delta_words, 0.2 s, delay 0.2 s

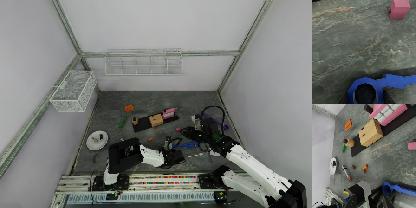R 169 685 350, -63 59 51, 71 70 6, 33. L 90 853 312, 14 71 69, 99 -7 -12, 42. Camera 871, 1 77 64, 100 -1 0

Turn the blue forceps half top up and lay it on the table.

R left 2 away 2 tipaway 1 tipleft 1 open 1 L right 0 close 12
